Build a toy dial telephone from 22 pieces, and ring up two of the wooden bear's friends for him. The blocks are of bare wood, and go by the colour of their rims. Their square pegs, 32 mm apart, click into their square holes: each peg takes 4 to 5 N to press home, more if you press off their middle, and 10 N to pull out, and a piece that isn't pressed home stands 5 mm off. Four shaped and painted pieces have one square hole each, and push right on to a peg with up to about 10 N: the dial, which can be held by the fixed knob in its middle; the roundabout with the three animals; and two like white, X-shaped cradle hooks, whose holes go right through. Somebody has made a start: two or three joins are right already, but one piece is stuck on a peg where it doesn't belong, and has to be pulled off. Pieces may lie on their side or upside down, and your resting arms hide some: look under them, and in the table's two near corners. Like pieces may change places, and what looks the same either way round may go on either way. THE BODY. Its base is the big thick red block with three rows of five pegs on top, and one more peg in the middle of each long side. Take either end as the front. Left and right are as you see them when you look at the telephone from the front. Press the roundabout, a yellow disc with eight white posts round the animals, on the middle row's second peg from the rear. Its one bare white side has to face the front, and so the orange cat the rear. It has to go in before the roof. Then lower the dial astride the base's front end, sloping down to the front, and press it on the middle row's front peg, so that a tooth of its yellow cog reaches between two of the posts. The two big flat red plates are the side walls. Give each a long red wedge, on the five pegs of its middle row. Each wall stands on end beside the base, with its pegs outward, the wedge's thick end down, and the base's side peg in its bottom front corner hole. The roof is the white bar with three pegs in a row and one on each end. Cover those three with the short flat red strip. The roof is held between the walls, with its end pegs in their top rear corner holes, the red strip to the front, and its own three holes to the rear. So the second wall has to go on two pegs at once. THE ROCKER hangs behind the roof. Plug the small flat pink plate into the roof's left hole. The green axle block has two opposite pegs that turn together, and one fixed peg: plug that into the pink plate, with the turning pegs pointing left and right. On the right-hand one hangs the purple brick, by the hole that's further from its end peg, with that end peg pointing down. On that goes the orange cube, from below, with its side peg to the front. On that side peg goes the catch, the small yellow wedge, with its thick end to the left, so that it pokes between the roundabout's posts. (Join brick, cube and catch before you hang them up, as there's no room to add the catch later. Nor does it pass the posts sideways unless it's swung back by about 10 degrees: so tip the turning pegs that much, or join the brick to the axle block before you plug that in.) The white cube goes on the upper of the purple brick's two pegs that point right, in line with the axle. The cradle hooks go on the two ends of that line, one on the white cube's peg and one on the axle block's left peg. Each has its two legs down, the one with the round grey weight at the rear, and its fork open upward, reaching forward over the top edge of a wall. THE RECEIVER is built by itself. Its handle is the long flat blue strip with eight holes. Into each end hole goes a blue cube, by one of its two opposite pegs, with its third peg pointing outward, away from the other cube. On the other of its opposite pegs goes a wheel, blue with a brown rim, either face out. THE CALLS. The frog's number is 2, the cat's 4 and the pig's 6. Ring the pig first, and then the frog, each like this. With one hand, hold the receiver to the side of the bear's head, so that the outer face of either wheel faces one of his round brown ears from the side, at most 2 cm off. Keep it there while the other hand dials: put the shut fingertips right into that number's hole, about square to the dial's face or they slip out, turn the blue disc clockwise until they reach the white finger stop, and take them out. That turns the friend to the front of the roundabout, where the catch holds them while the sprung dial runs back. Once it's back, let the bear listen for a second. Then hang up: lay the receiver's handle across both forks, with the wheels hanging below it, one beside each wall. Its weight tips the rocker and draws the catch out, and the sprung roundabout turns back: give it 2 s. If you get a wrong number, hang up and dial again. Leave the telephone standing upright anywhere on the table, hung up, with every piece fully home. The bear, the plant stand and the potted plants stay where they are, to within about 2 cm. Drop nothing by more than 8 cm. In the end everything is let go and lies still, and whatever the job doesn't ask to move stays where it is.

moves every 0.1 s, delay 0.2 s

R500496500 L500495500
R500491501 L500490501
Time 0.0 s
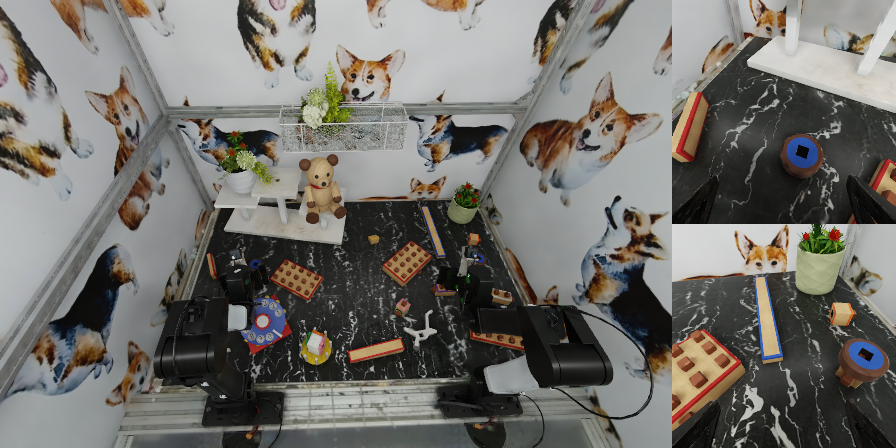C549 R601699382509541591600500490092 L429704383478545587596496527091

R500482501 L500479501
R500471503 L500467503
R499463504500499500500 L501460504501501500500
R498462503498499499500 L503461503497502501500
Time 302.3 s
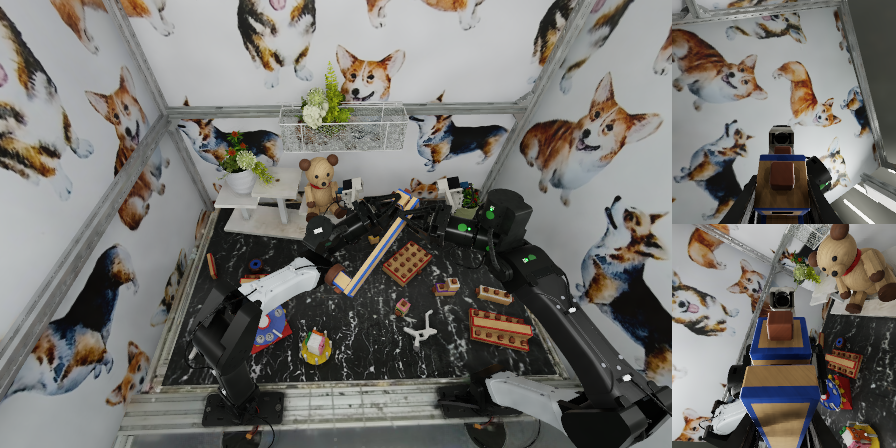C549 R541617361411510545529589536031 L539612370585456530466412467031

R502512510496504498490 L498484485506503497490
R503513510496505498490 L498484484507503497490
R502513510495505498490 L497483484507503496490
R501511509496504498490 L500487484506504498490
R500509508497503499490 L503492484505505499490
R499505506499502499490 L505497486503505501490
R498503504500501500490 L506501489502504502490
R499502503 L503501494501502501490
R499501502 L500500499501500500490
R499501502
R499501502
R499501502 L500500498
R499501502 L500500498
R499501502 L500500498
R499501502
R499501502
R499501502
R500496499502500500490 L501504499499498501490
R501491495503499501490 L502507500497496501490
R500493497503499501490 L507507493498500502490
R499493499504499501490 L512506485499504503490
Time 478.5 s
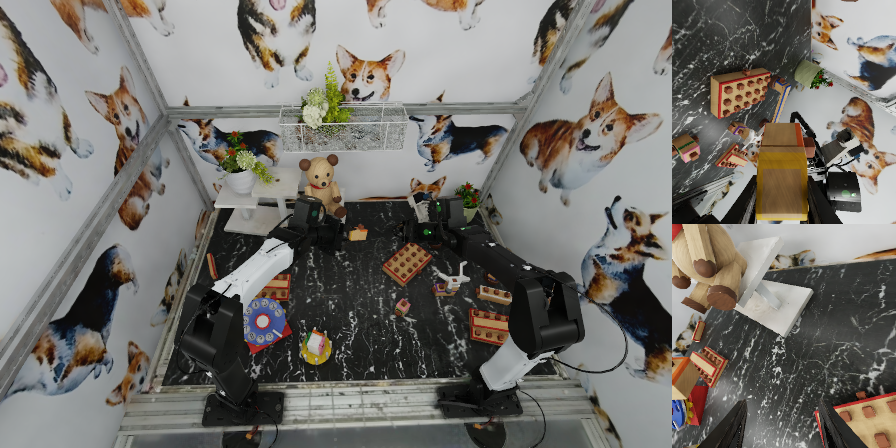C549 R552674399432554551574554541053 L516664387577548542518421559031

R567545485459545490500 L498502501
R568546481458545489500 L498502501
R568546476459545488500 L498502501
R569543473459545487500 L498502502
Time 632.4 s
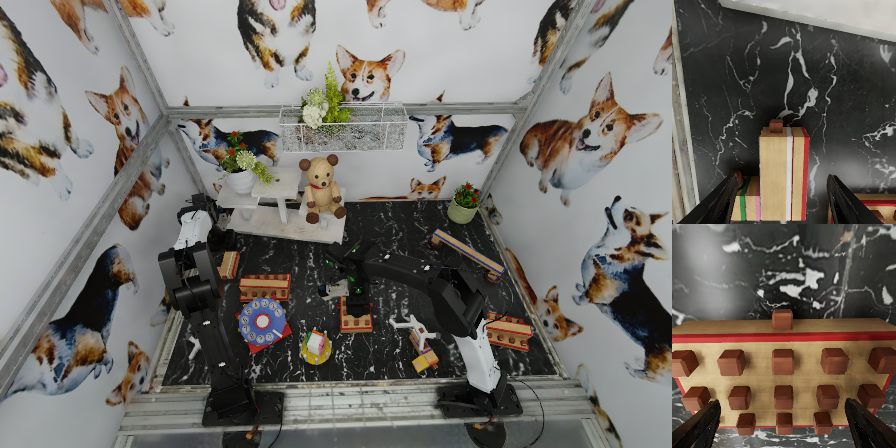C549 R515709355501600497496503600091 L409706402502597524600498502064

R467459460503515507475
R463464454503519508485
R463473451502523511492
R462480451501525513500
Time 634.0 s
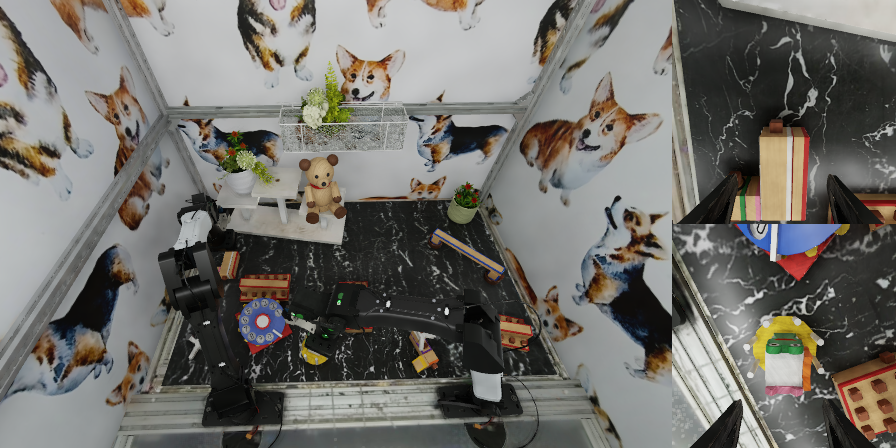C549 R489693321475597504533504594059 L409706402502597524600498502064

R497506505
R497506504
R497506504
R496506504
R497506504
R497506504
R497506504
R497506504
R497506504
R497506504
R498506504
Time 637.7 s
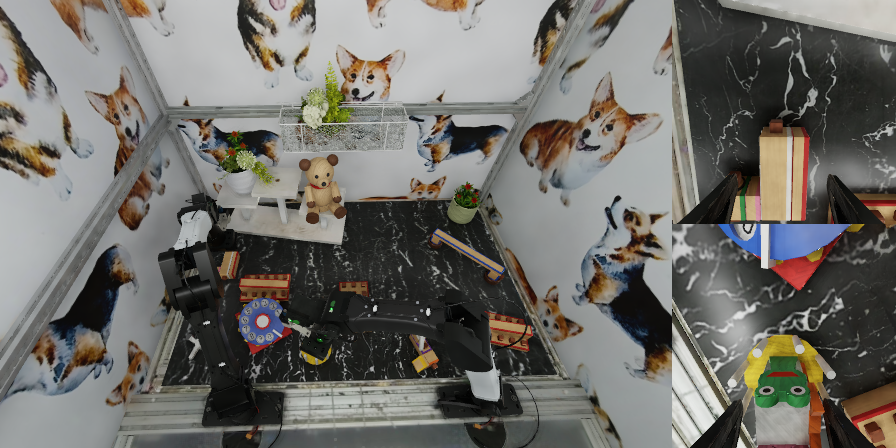C549 R485703323474596506535504594059 L409706402502597524600498502064

R502506502
R503506502
R503506502
R503506502
R503506502
R503506502
R503505502
R502504502
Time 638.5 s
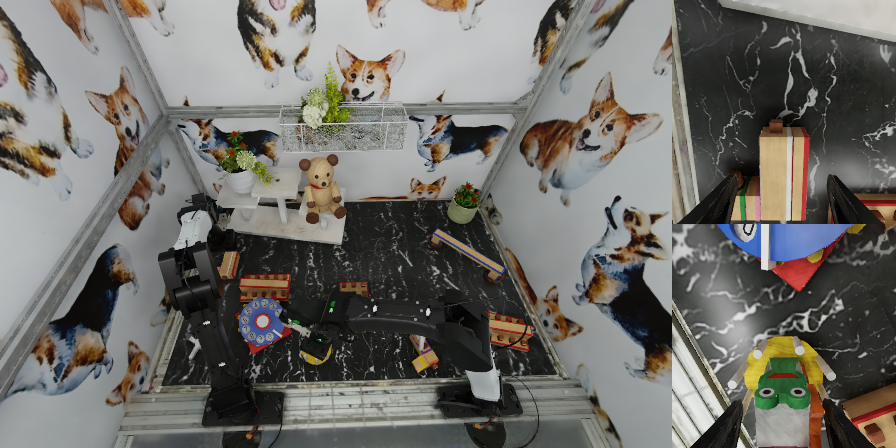C549 R485703323474596506535504594059 L409706402502597524600498502064

R501502501
hold
R500500500500500500460
R500500500500500500460
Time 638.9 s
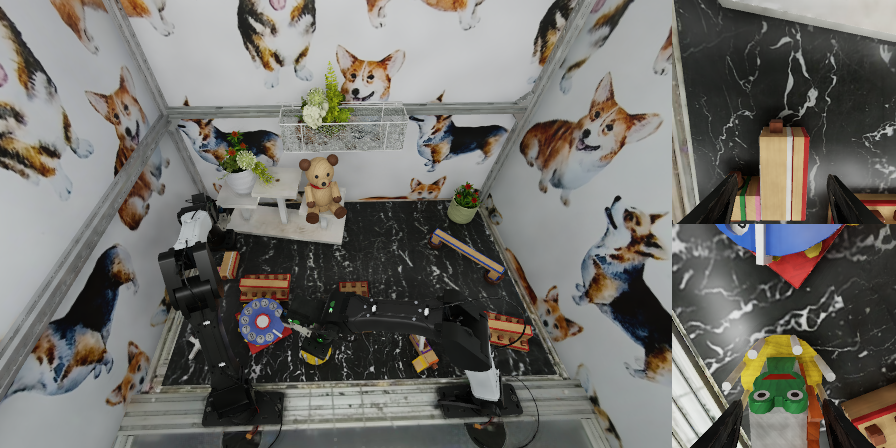C549 R486704324475597506536503593059 L409706402502597524600498502064

R500501500500500500460
R500501500500499500462
R500501500500499500462
R500501500500499500462
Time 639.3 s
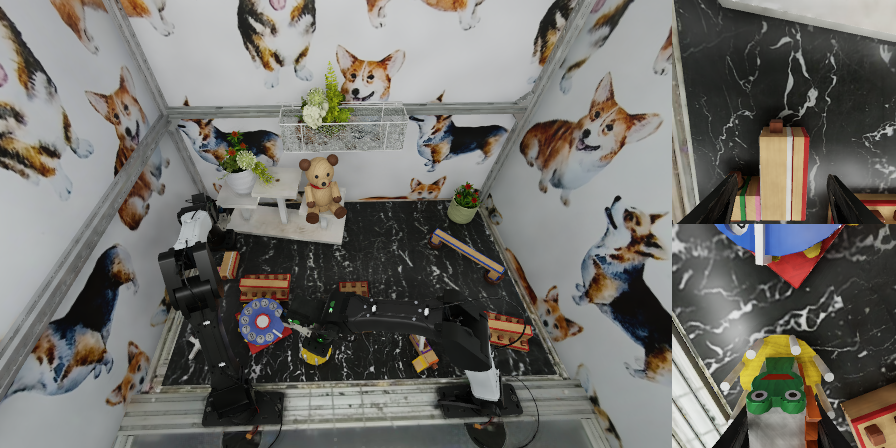C549 R486704324475597506536503593040 L409706402502597524600498502064

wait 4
R500494500
R500488500
R500475501
R500462501
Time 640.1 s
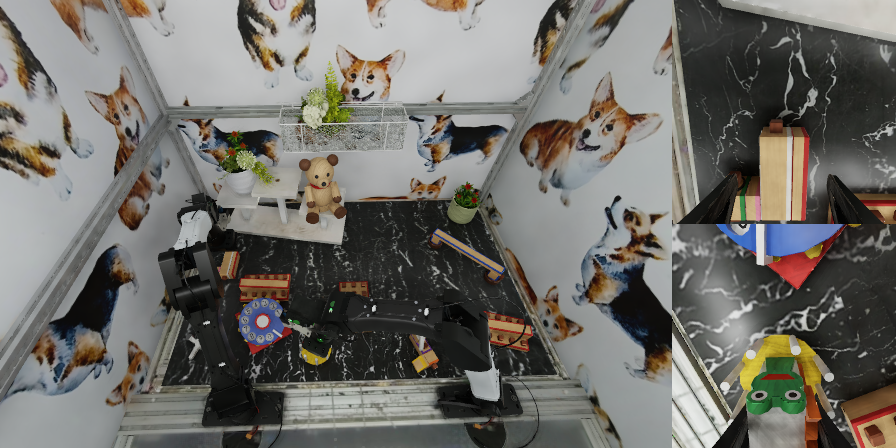C549 R486704324475597506535503594040 L409706402502597524600498502064

R504452515500497500490
R510449528500493500490
R522455541500489498490
R531461546499486497490
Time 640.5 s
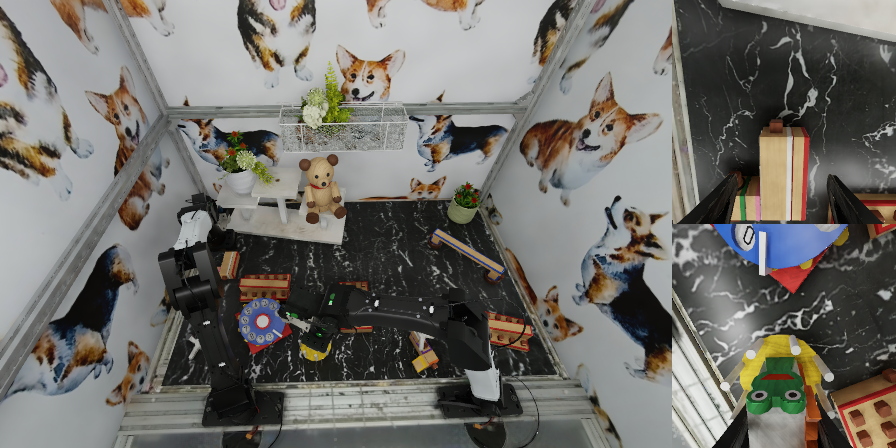C549 R486698325475597506534503594040 L409706402502597524600498502064

R536469544498482497490
R537474540498479497490
R539482538498477499490
R539488536498476500490
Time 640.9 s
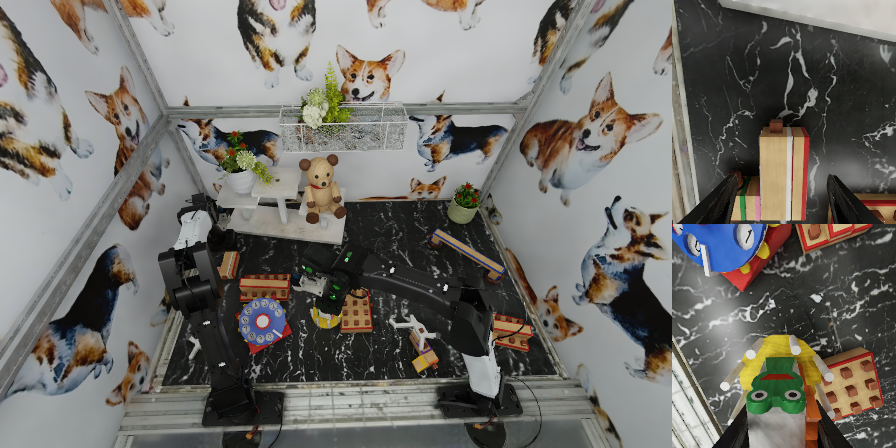C549 R493687342476597506528501596040 L409706402502597524600498502064

R536493531498477502490
R532494526498479503490
R521499515499482504490
R513505507498485504490
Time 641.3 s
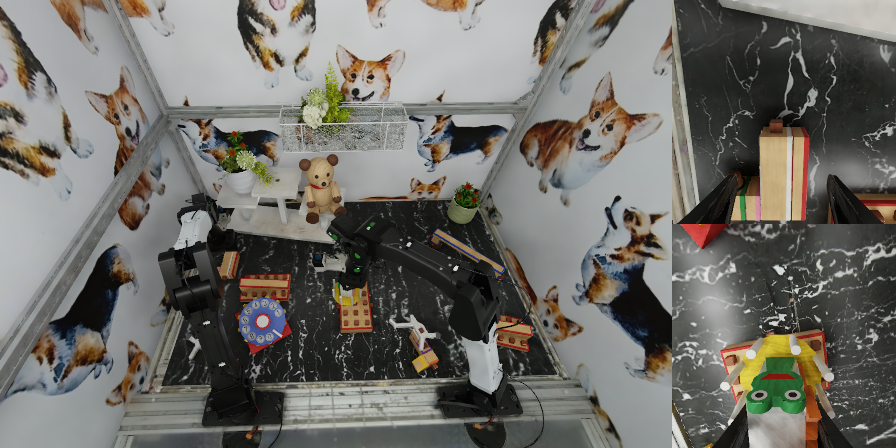C549 R508685358478598501512501599040 L409706402502597524600498502064

R504508498498489504490
R498506495498492504490
R494500494499495505490
R493494496500497505490
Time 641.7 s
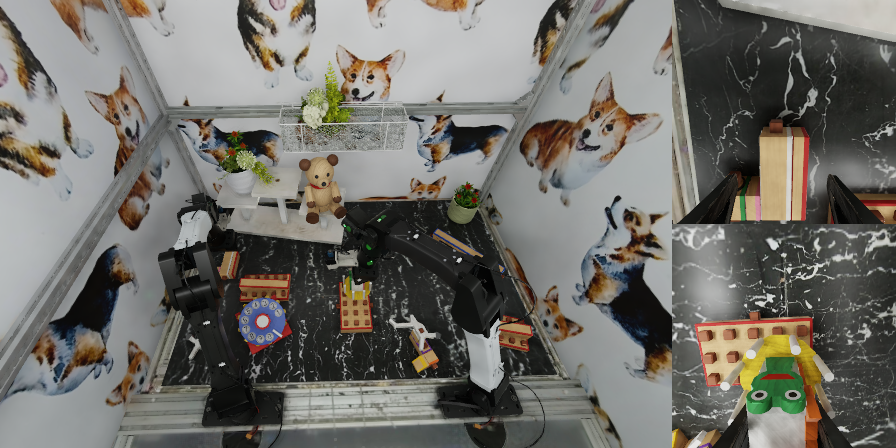C549 R516689364478598497498503600040 L409706402502597524600498502064

R494491496500498504490
R495489496499499504490
R495489495499499504490
R496489495499499504490
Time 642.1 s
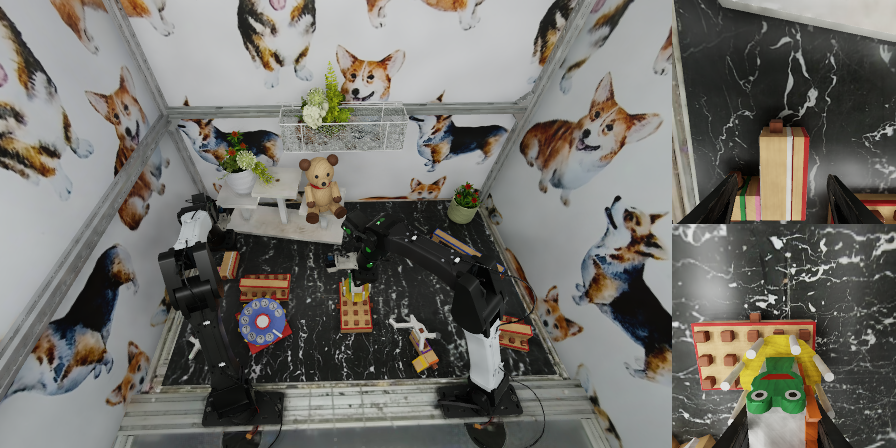C549 R515691364478597497496502600040 L409706402502597524600498502064

R496489495499499504490
R496489495499499503490
R496489494499499503490
R497489494498500503490
R497489494498500503490
R497489494498500503490
R497489494499500503490
R496489494499500503490
R497489495499500503490
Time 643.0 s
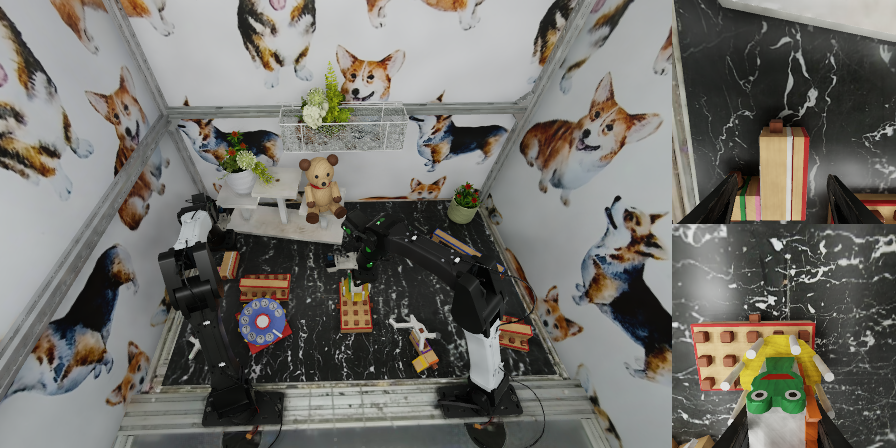C549 R515691364477597497495502600040 L409706402502597524600498502064

R497490495499500503490
R497490495
R497490495
R498490496
R498490496
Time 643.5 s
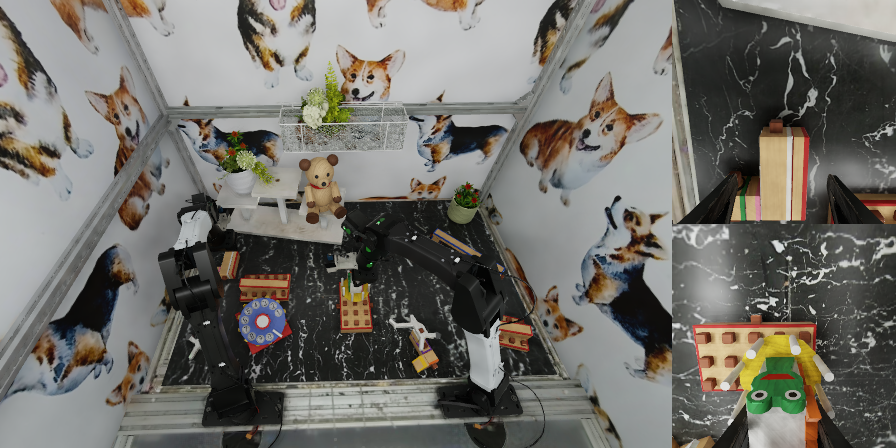C549 R515691364477597496495503600040 L409706402502597524600498502064

R498490496
R498490497
R498490497
R498490497
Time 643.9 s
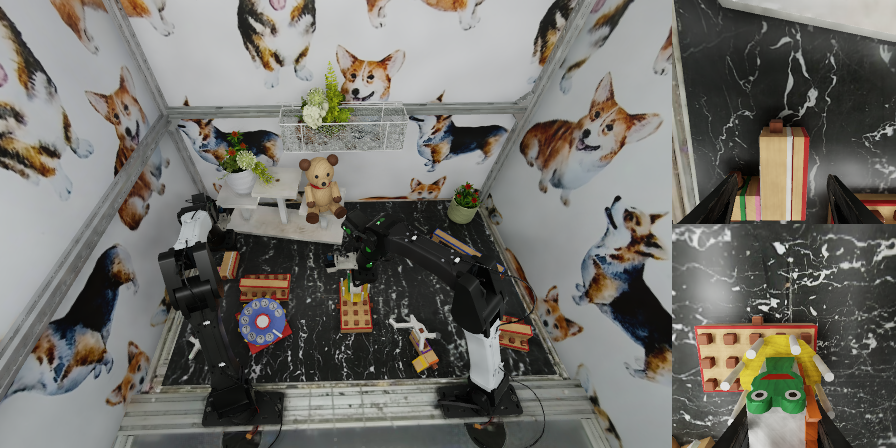C549 R515691363476597496495503600040 L409706402502597524600498502064

R498490497
R499494498
R500502498
R500507498500501502490
R500504498
R499497500501501503490
R498497500
R498497500
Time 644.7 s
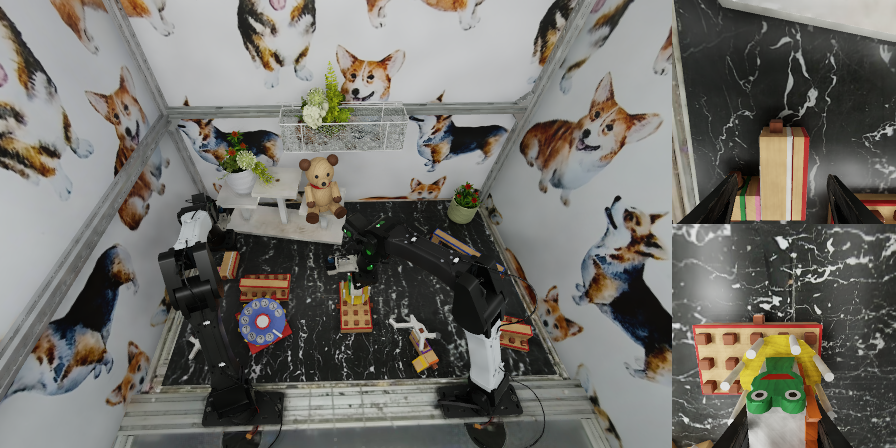C549 R515693363476597495495504600040 L409706402502597524600498502064

R498497500
R498497500
R498497500
R498497500
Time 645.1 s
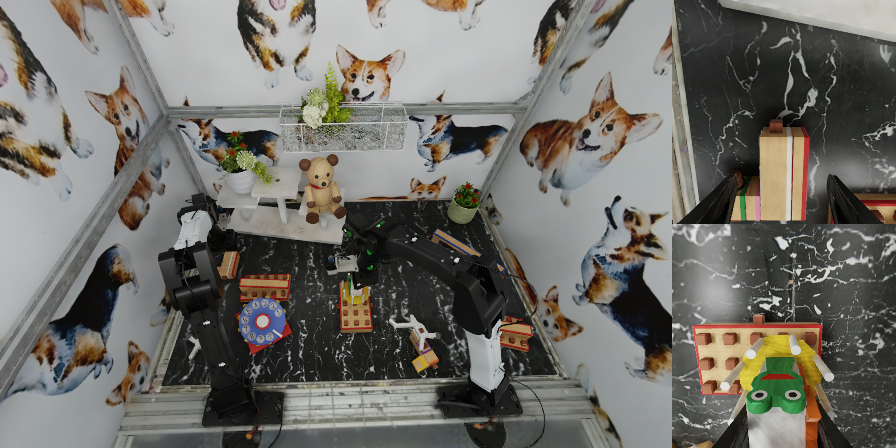C549 R515693363476597495495504600040 L409706402502597524600498502064

R498497500
R498497500
R499496500
R500496499
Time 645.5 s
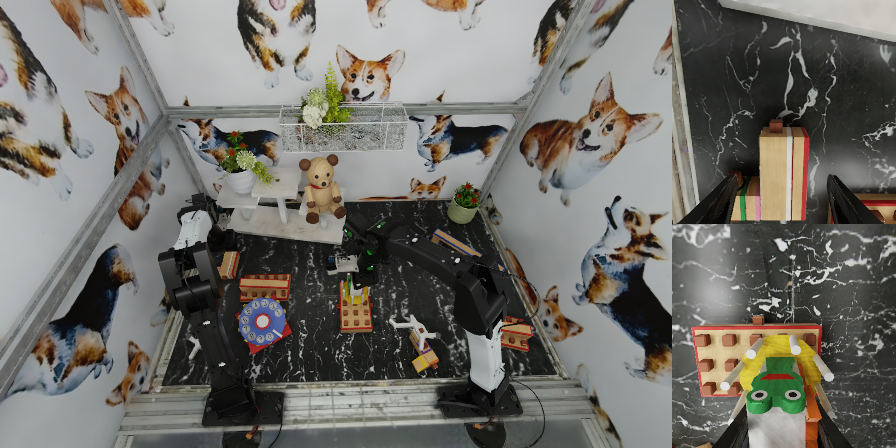C549 R515693363475597496495503600040 L409706402502597524600498502064

R501496499
R501496499
R501496499
R501496499
R501496499
R501496499
R501496499
R501496499
R501496499
R501496500
R500496501
R500496501
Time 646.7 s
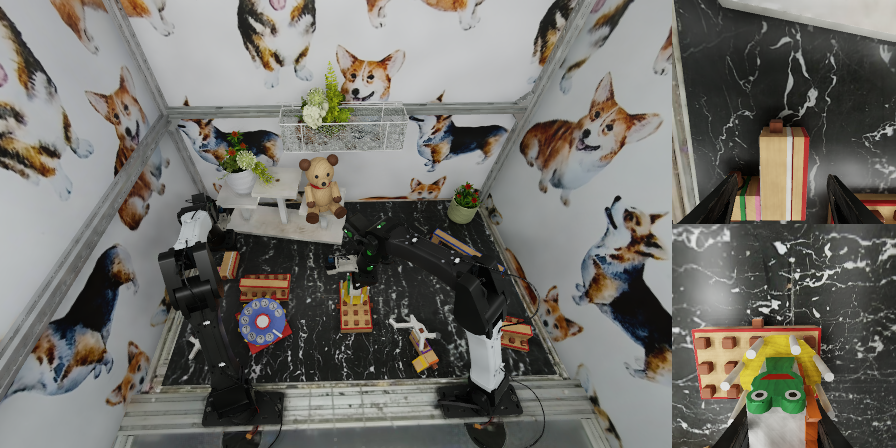C549 R515694363474596496495503600040 L409706402502597524600498502064

R500496501
R500496501
R500496501
R500496501
R500496501
R500496501
R500497501
R499498501
R499499502
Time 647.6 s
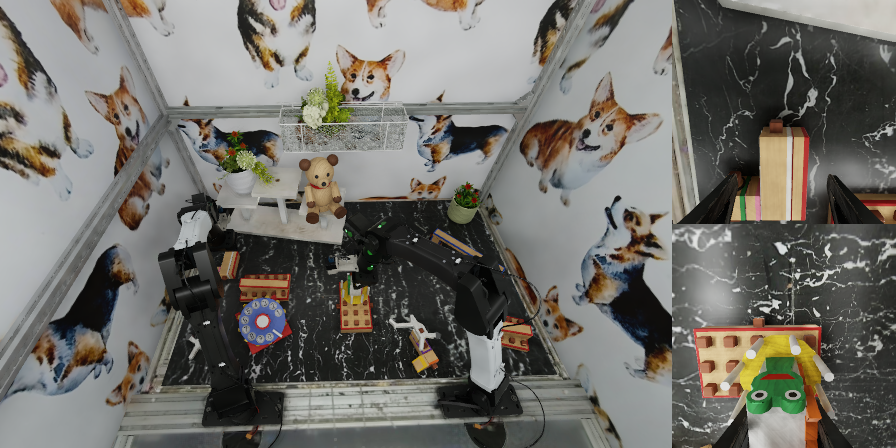C549 R515693363474596496495503600040 L409706402502597524600498502064

R499499502
R499499502
R499499502
R499499502
R499499502
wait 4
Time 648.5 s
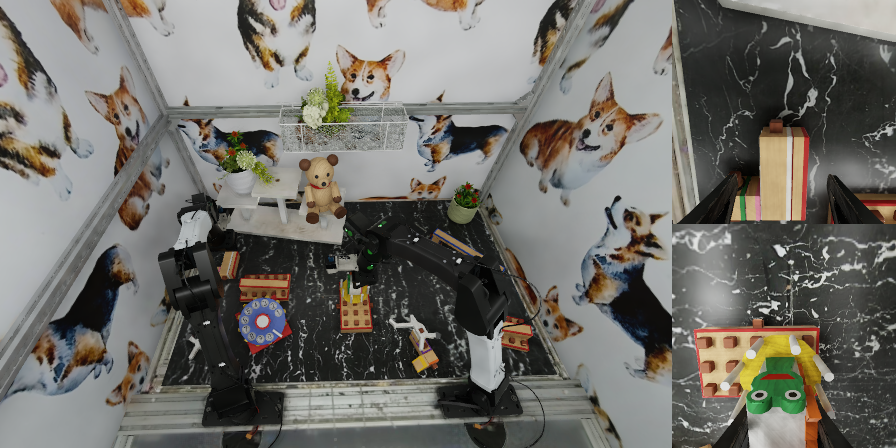C549 R514692363473596496495503600040 L409706402502597524600498502064

R501501500
R501500500
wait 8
R500504500499501499490
R500506501
R501509500498500498490
R501512500498500497490
R501515500497500497490
R501516500497500497490
R501516500497500497490
R501515500497500497490
R501514500497501497490
R501514500497501497490
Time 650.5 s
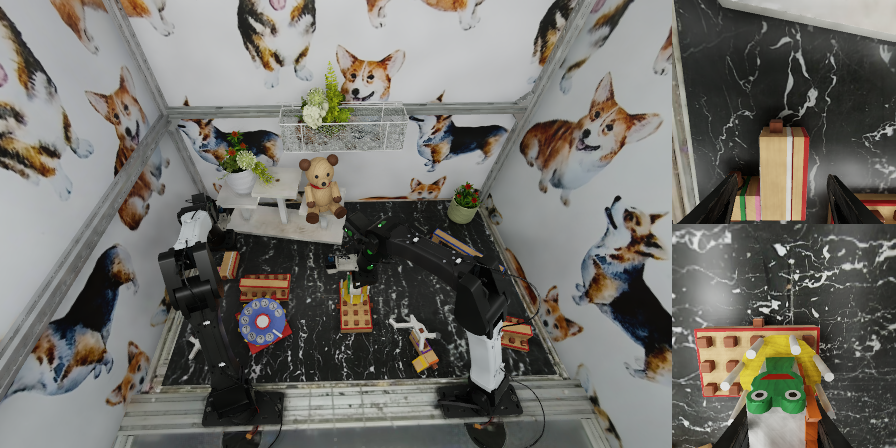C549 R515692363474596496495503600040 L409706402502597524600498502064

R501514500497500497490
R501514500497500497490
R501514500497500497490
R501514500497500497490
R501513500498501497490
R501513500498501497490
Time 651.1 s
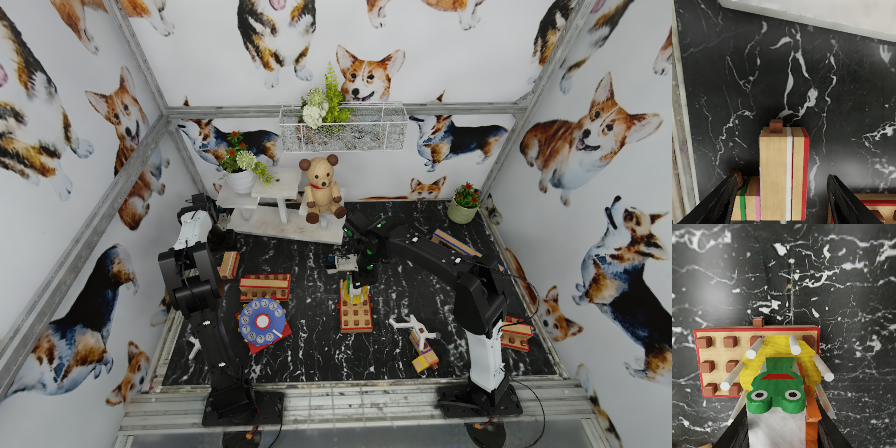C549 R515692363474597496496503600040 L409706402502597524600498502064

R501513500498500497490
R501513499497500497490
R501513499497500498490
R500513499497500498490
R500513499497500498490
R501513499497500498490
R501513499497500498490
R501513499497500498490
R501513499497500497490
R501514499497500497490
R501512499497500498490
R500510499
R500508499
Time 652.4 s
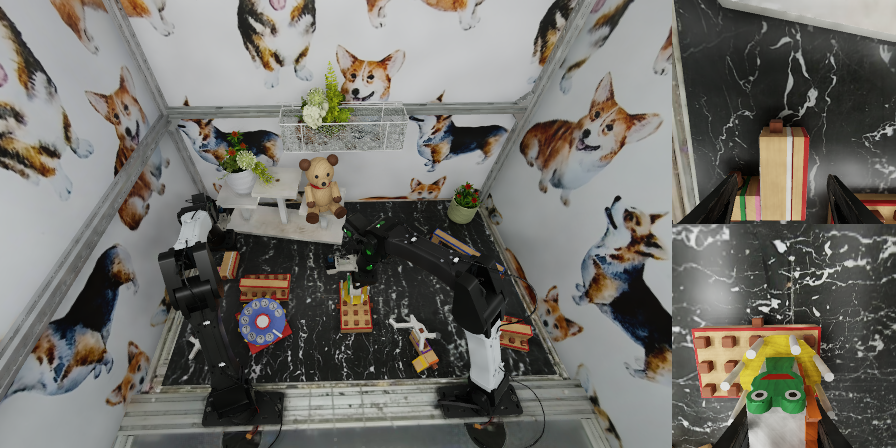C549 R515694363475597495496504600040 L409706402502597524600498502064

R500508499
R501508499
R502512498499500499490
R504516497500501499490
R507520494498501497490
R510521493497500495490
R512521491496500493490
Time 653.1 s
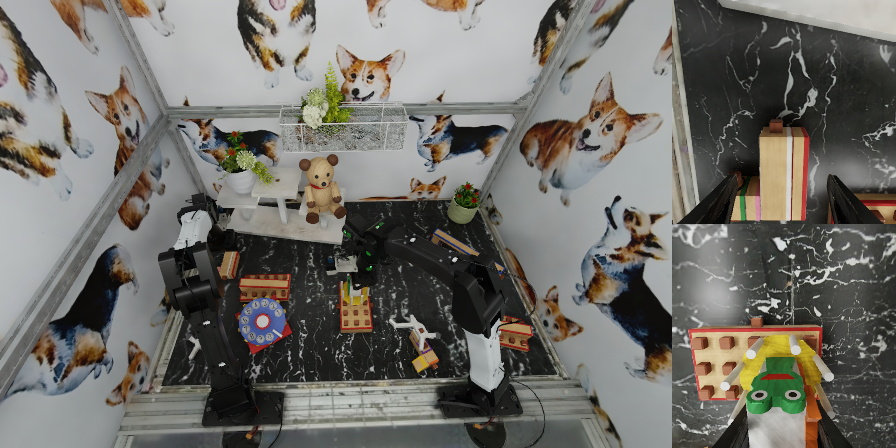C549 R515695363475597495496504600040 L409706402502597524600498502064

R516526489494501491490
R518530487493501489490
R521534486492501488490
R523538484491500486490
R526541482490501485490
R525541482490501485490
R525541482490501485490
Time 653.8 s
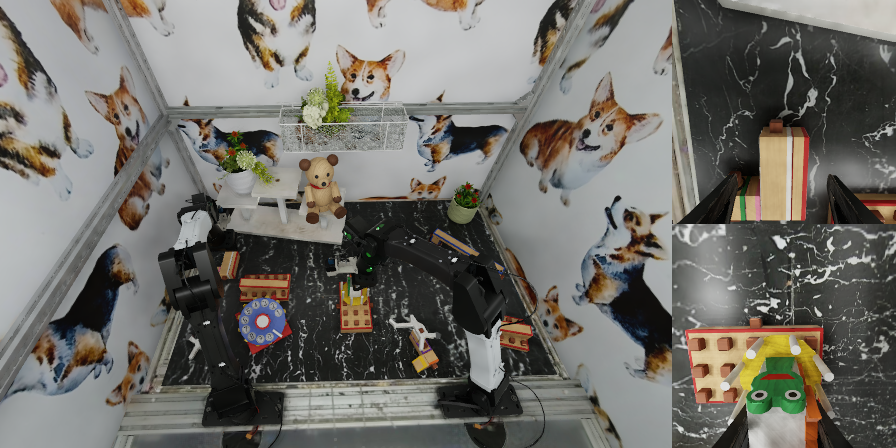C549 R515696363475597495496504600040 L409706402502597524600498502064

R525541482490501484490
R525541482490500484490
R520533485492500488490
R514525489494500491490
R510517492496500494490
R506510495498500497490
R500499499501500501490
R494489503504500505490
R495489502503500504490
R495490502503500504490
R496490502503500504490
R496490502503500504490
R498495500502500502490
R501501498500500500490
R501501498
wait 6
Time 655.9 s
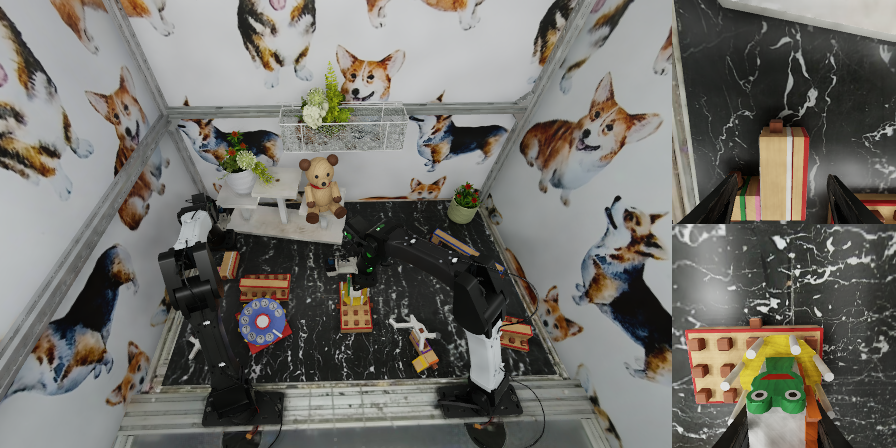C549 R515696363474597496496503600040 L409706402502597524600498502064

hold
hold
hold
R501500499500500500518 L510495496500501501500
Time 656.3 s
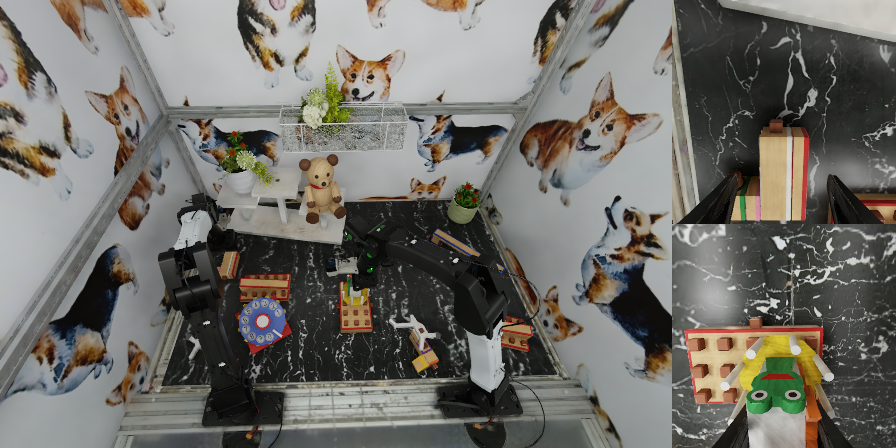C549 R515696363474596496496503600040 L409706402502597524600498502064

R501500499500500500518 L520491493499501502500
R501500499500500499517 L536482483498502504500
L550472478499503506500
R501494500 L556468469499502507500
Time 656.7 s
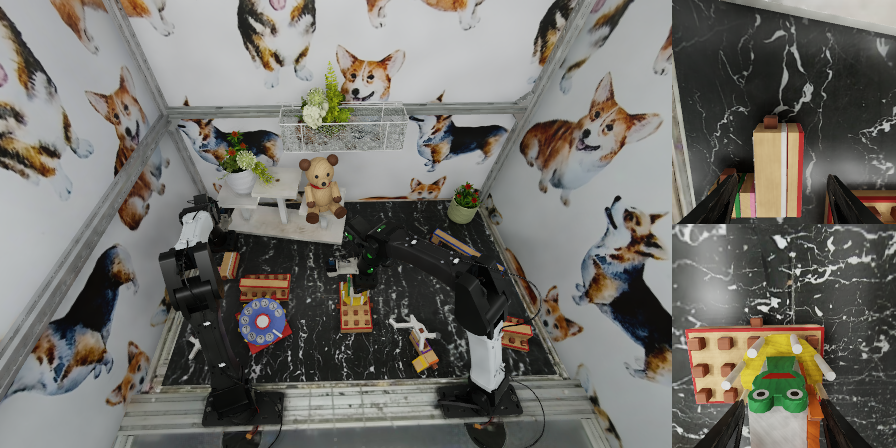C549 R515696363474597496496503600056 L412706401502597523600498501064

R503489501 L553468464499501508500
R505478501 L546474458498500508500
R506468502 L541479453498499509500
R505462504 L537484447498499509500
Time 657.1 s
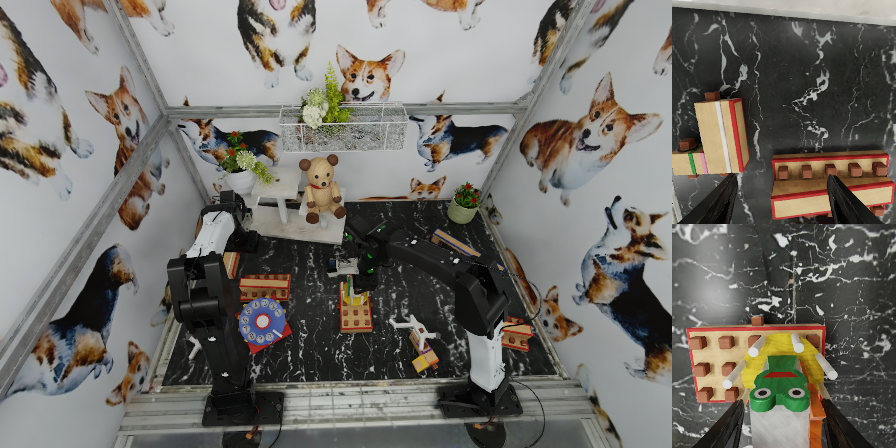C549 R515696362475597495496504600057 L432696393498597524600503493064

R506463503 L535485444499499510500
R505473501 L530486441500499510500
R504482499 L525488439501499511500
R503490499 L517493435503499511500
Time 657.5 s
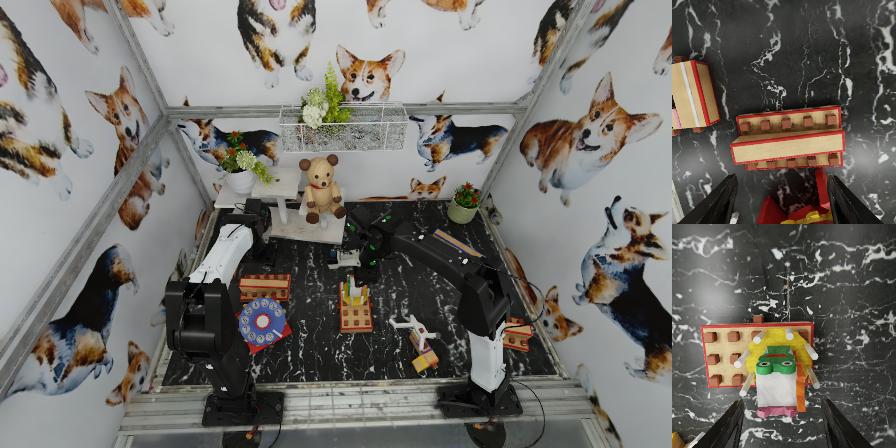C549 R516686363473596497497502600057 L448690376493597524599510488064

R502494500 L512497433504500512500
R501497501 L503502431505500512500
R501497502 L498505432507500512500
R500497503 L489511440508500511500
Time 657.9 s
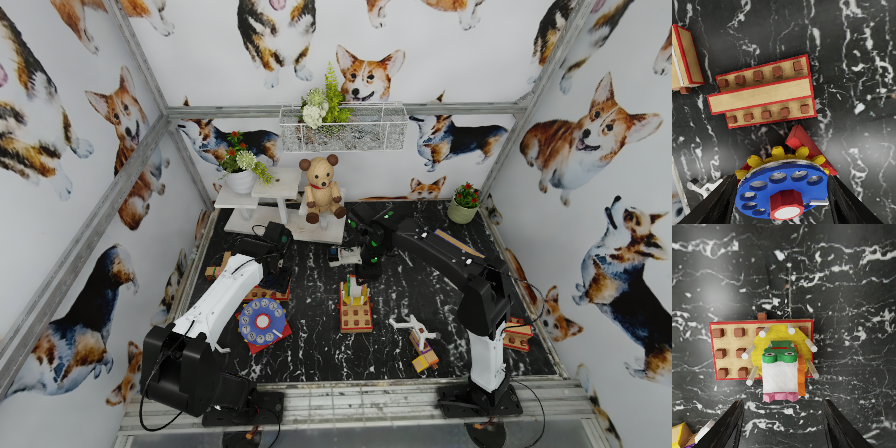C549 R516683363474596497497503600057 L457687358487595528597518483064

R500497503 L484515447509499510500
R499497503 L480518466508498509500
R499497503 L480520480507497508500
R499497503 L483517495505496507500
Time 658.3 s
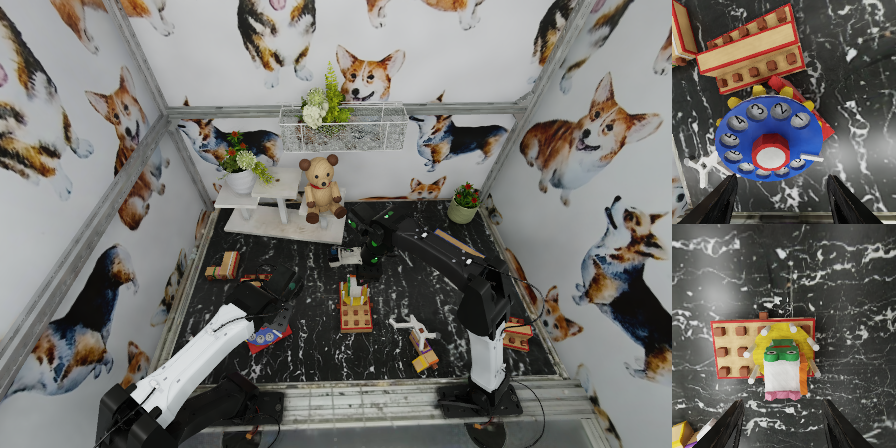C549 R517683362474597496497503600057 L459689336484591537594526477064

R499497503 L488513504504497505500
R499497503 L493506508503497503500
R499498503 L495502508503498503500
R500501502 L494501505502498503500
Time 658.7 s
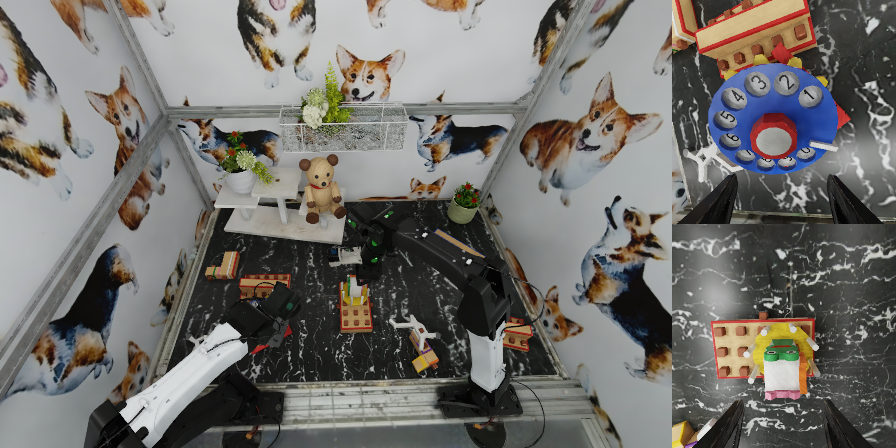C549 R517683363474596496497503600057 L455696331479589540593531479064

R501504501 L494501504501499504500
R501504501 L493502503501499504500
R501504501 L493502502501499504500
R501504501 L493502502501499504500
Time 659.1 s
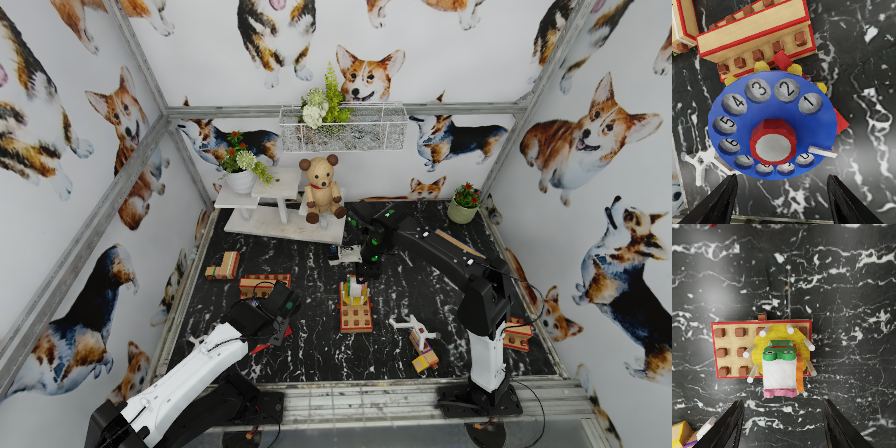C549 R516681363473596497496502600057 L455696332480589541593530480064

R501504502 L493502502501498504500
R501504502 L493501502501499504500
R501504502 L493501502501498504500
R501504502 L493501502501498504500
R501504502 L493501502501498504500
R501504502 L493501502501499504500
R500504502 L493502502501499504500
R500504501 L494502502501499504500
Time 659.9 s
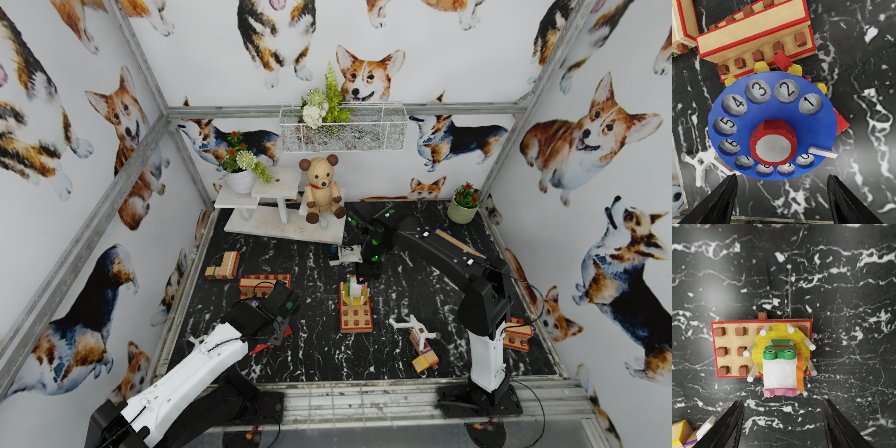C549 R516681363474596497496502600057 L455696332480589542593530480064

R499504500 L495502501500499503500
R500504500 L496501501
R499504500 L496501501
R500504500 L496501501
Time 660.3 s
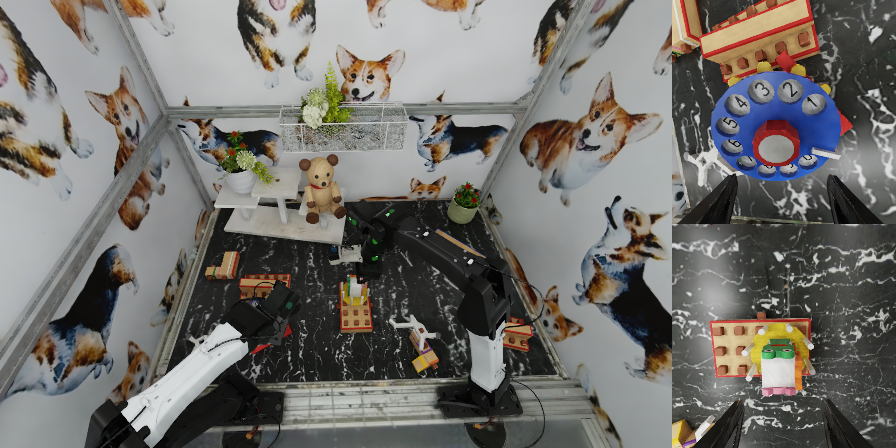C549 R517681363474596497496502600057 L455696332479588542593532481064

R499504500 L496501501
R499504500 L496501501
R500504500 L496501501
R499504500 L496501501
R500504500 L496501501
R500504500 L496501501
R499504500 L497500501
R499504500 L498501500
R499504500
R500504500
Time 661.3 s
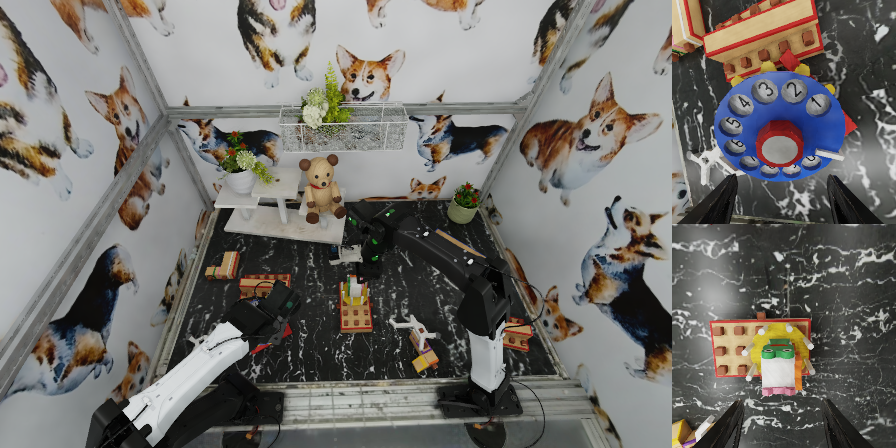C549 R517681363474596497496502600057 L454696332477588542593533481064

R500505500 L498506503
R500504500 L497512506501500500500
R500504500 L496516508
R500504500 L497515510
R500504500 L500510510
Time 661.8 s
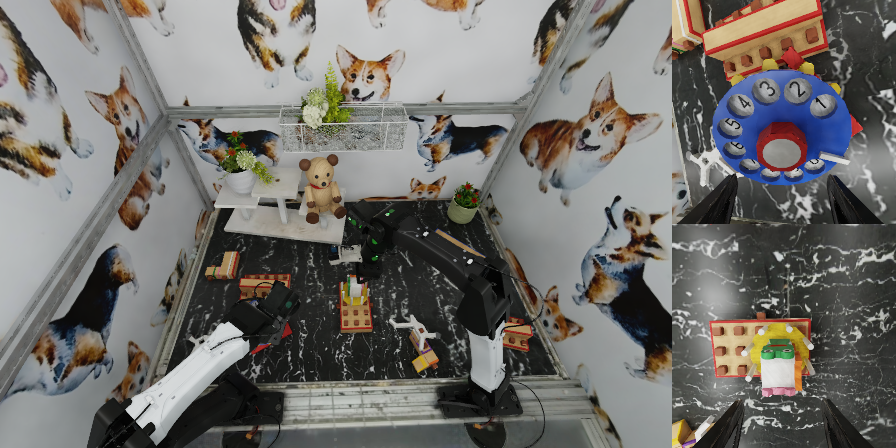C549 R517681363474596497496502600057 L452698333476588541592534482064

R500504500 L502508509
R500504500 L503507508
R500503500 L502508506
R500503500 L502508506
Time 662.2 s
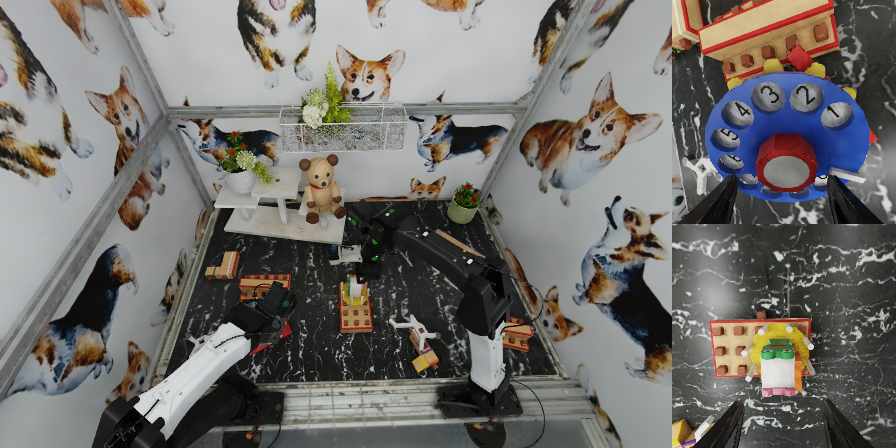C549 R517682363474596497496502600057 L451702335475587542592535483064

L502508506
L503506504500501498500
L503505503
L504504501
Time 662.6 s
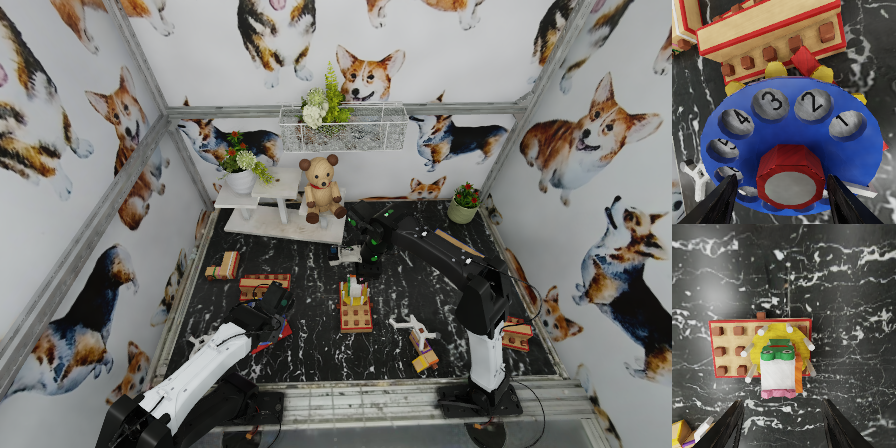C549 R517682363474597497496502600057 L449704336474587542592536483064

L504503501
L503502500
L504501500
L504502500
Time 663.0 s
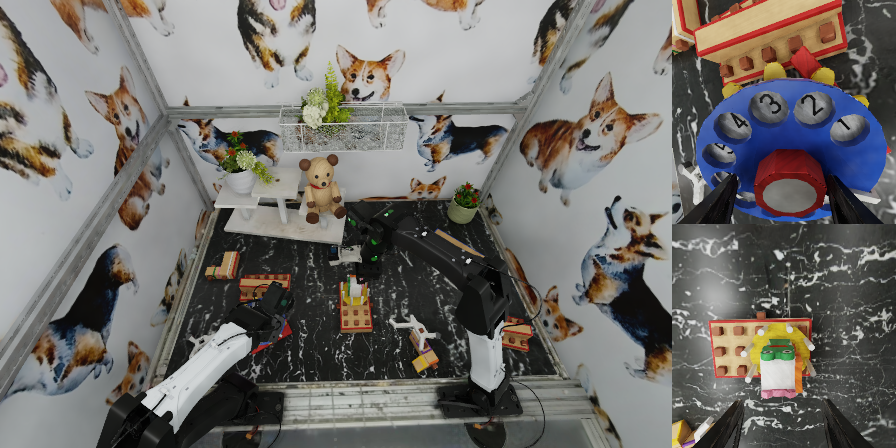C549 R517682363474597497496502600057 L449705337474587543592536483064

L504502500
L504502500499501498460
L503502500499501498460
L503501500499501498460
L503501500499501498460
